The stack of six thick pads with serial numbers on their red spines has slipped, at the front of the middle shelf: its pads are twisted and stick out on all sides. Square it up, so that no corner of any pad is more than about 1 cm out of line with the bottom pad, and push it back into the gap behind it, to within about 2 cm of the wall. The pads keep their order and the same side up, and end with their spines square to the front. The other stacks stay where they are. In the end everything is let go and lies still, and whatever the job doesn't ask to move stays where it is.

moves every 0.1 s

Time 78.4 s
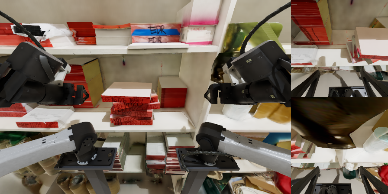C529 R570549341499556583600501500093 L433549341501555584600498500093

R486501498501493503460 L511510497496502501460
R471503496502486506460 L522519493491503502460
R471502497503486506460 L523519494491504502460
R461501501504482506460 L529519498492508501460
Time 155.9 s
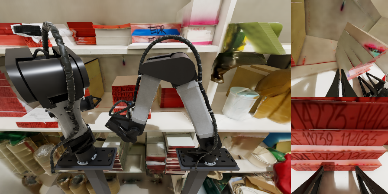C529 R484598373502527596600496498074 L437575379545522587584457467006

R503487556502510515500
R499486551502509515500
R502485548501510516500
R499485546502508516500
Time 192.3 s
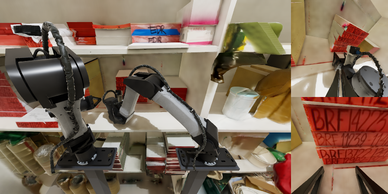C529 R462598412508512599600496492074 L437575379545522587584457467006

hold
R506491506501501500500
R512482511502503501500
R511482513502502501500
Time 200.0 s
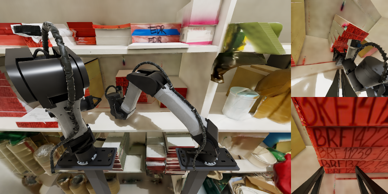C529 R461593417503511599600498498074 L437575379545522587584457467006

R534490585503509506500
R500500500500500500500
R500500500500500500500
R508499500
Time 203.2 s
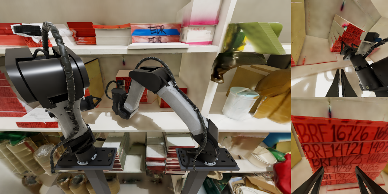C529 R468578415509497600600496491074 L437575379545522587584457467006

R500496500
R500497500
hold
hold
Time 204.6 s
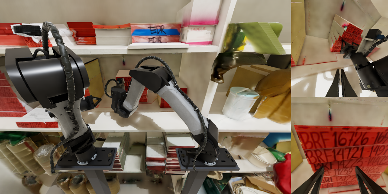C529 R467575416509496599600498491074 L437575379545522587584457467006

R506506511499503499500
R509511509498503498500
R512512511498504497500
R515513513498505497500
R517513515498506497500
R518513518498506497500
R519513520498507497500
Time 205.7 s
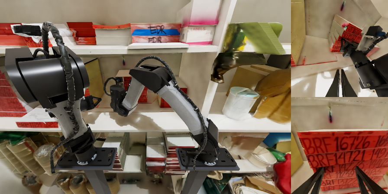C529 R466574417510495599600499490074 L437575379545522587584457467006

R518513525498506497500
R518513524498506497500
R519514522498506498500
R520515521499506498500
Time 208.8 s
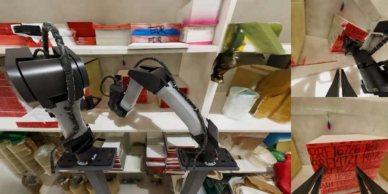C529 R467569414515490598599499484074 L437575379545522587584457467006

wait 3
R499500502
R498498504
R502499508499501499500
R505500511499502499500
R504500510
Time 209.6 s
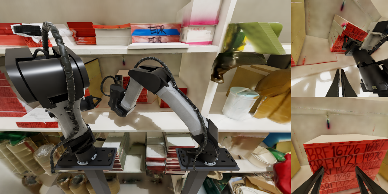C529 R467569415516490598599499484074 L437575379545522587584457467006

R506500513499503499500
R507500516499503498500
R508501518499504498500
R508501519499504498500
R507501520499503498500
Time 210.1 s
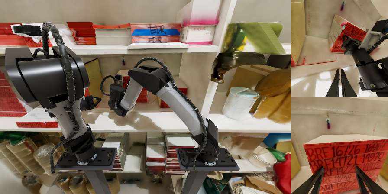C529 R467569416516490598599499484074 L437575379545522587584457467006

R508501520498503498500
R507502520498503498500
R508502520498504498500
R508503521498504498500
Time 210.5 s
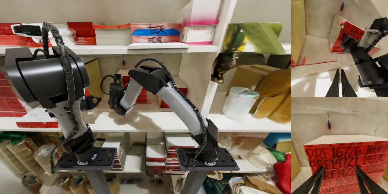C529 R466569417516490598599499484074 L437575379545522587584457467006

R509503519498504498500
R509503518498504498500
R509503517498504498500
R509503518498503498500
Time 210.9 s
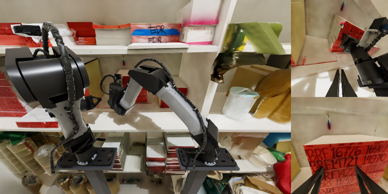C529 R466569417516490598599499483074 L437575379545522587584457467006

R509503518498503498500
R509503518498503498500
R509503518498503497500
R509503518498503497500
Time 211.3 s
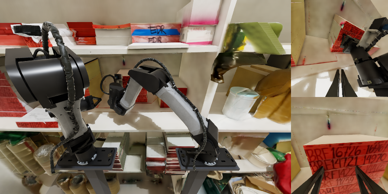C529 R466569417516490598599500484074 L437575379545522587584457467006

R506504503498503499519 L500500500500500500540
R503505488498504501519 L500500500500500500540
R498505477498502502512 L500500500500500500540
R502512469497499501500 L500500500500500500540
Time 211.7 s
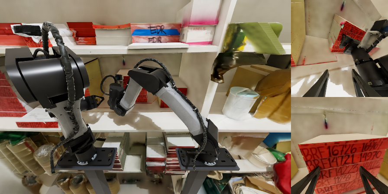C529 R468571415520492598598500480092 L437575379545522587584457467064

R508518462496497501500 L500500500500500500539
R510512463498496503500 L500500500500500500519
R515497465499495507500
R519485467500495510500
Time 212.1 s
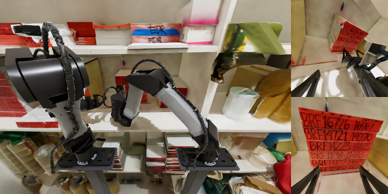C529 R473583404515498599598489485092 L437575379545522587584457467092

R518480471500495511500
R520480473500494511500
R524484474498493510500
R523487477498493508500
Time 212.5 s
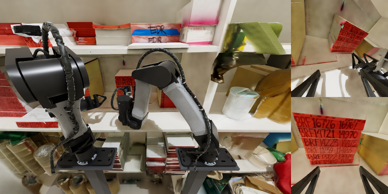C529 R483582396511502599599492489092 L437575379545522587584457467092

R524486479496492508500
R523487482495491507500
R525490483494491505500
R515490489497494506500
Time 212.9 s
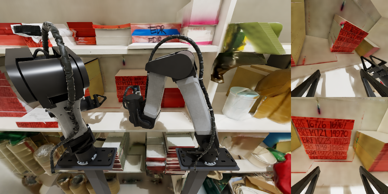C529 R492580390503507600600494498092 L437575379545522587584457467092

R511494491497495505500
R511496493496495504500
R514495493496496503500
R513491495497497505500
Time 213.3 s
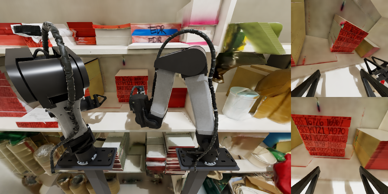C529 R496580387498512599600495503092 L437575379545522587584457467092

R510493495498498504500
R509495495498498503500
R508495496498498503500
R508493497498498504500
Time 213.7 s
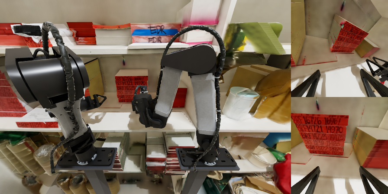C529 R499580386496515599600495505092 L437575379545522587584457467092

R509493497499498504500
R507493497499499504500
R504494497500499503500
R501492499500500504500
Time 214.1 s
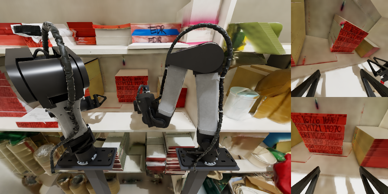C529 R501581385494516598600495507092 L437575379545522587584457467092

R501492499501500504500
R501492499501500504500
R501492499501501504500
R500492500501501503500
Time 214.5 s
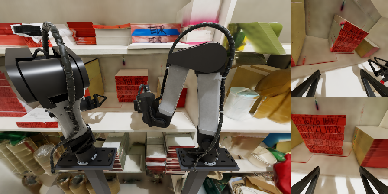C529 R501580385494516599600497507092 L437575379545522587584457467092

R500495500
hold
hold
hold
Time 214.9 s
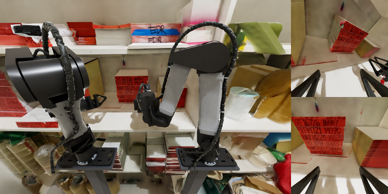C529 R501579385494516599600498507092 L437575379545522587584457467092

hold
hold
hold
hold
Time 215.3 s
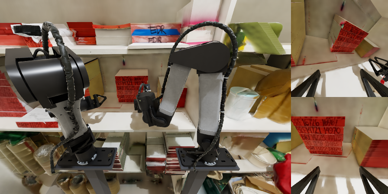C529 R502579385494516599600498506092 L437575379545522587584457467092

hold
hold
hold
hold
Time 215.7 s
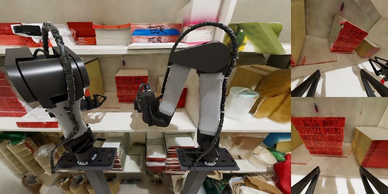C529 R501579385495516599600498506092 L437575379545522587584457467092

hold
hold
hold
hold
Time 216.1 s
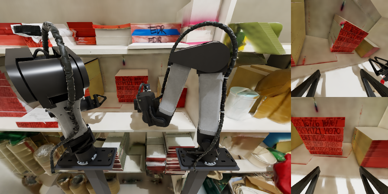C529 R501579385495516599600498506092 L437575379545522587584457467092

hold
hold
hold
hold
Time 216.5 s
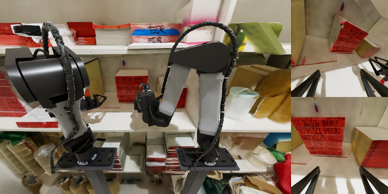C529 R501579385495515599600498506092 L437575379545522587584457467092

done
